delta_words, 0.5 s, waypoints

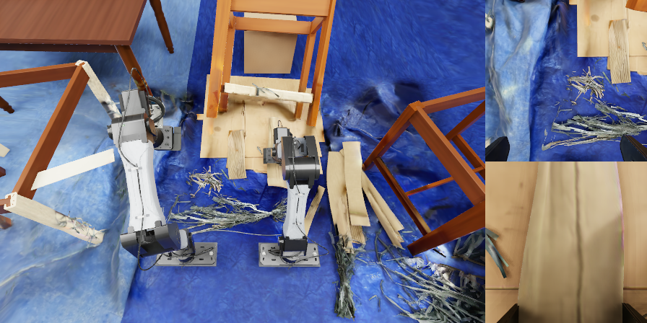R 149 1049 616, 0 90 44, 100 0 0, 80. L -245 681 457, -1 88 47, 100 0 1, 92. Camera 1079, 0 87 49, 100 0 0

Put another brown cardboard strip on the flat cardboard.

R right 8 down 8 away 10 tipaway 1 cw 1 tipright 2 open 13 L right 0
